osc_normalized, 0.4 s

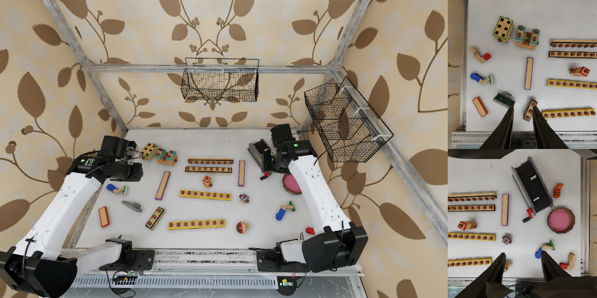R 299 -262 241, 38 3 -92, -4 -100 -5, 57. L 270 273 235, 46 -1 -89, -1 -100 0, 31. Camera -112 -76 867, 63 1 -78, 1 -100 0

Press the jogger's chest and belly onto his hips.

[0.252, 0.649, -0.163, 0.039, 0.193, -0.258, -0.22, 0.000, 0.000, 0.000, 0.000, 0.000, 0.000, 0.36]
